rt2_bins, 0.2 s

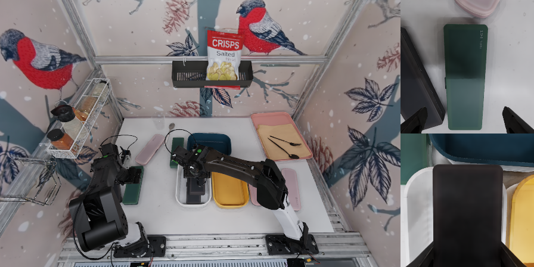R 283 77 110, 35 -2 -94, -2 -100 1, 68. L 259 395 91, 23 0 -97, 1 -100 0, 91. Camera -128 74 882, 64 -1 -77, -2 -100 1

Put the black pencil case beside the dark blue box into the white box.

0 126 132 124 128 128 128 177 129 128 128 128 127 127 0
